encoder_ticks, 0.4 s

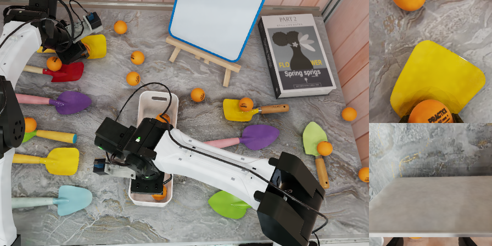R joints 60 110 87 -67 1 -26, 183 6 79, 0 -1 -100, 100 -8 0, 50. L joints -5 143 124 -47 19 52, 569 197 31, 34 -36 -87, -85 -51 -12, 39. Camera -4 0 856, 38 -10 -92, -4 -100 9
2725,3302,3036,1289,2057,1754,50,1990,3679,3463,1512,2266,2635,39

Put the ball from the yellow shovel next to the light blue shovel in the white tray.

2558,3195,3084,1143,2068,1590,49,1980,3638,3480,1444,2252,2642,35
